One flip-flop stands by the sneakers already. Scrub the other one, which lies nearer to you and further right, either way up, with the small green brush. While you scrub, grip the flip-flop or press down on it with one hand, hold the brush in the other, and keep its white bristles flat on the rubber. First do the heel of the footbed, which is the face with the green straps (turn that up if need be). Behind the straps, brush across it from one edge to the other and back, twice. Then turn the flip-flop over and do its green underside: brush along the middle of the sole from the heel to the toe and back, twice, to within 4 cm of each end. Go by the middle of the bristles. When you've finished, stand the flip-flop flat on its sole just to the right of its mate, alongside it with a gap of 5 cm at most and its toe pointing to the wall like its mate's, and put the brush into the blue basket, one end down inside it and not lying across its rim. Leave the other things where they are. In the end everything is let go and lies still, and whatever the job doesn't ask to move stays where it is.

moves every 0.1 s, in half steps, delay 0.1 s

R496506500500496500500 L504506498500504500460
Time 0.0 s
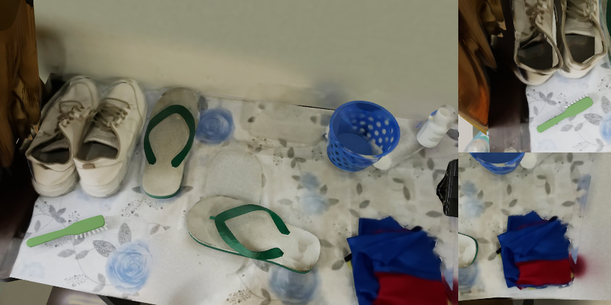C559 R580627317504590544599503485093 L407627344508589544598500483093

R492512501500492500500 L506512497498508502460
R480526504498480498500 L513528495498518504474
R469534507500470498500 L521534492500528504493
R455544511504458498500 L531548489503538506500
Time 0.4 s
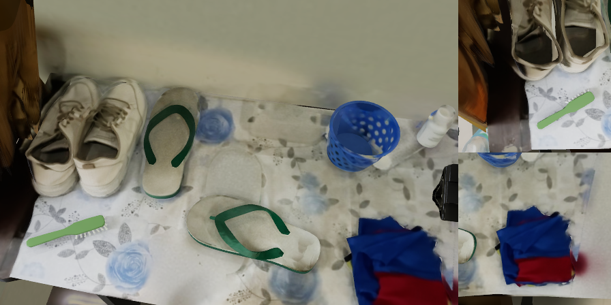C559 R579632316501592540600503490093 L408633342508592539597501478048

R445548514506450497500 L537548490505546506500
R441548516508446497500 L541552492507550505500
R442546520508444497500 L542552496508552503500
R442548520508444497500 L540554498508552503500
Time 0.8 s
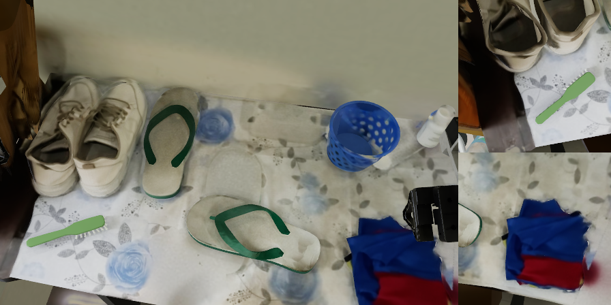C559 R572641317494593537599502510093 L412643339513593534592502460048

R442550520508442497500 L538554498510554503500
R440550519508442499500 L538554500510552501500
R440550519508442499500 L536556500508552501500
R440552521508442499500 L534556502508550499500
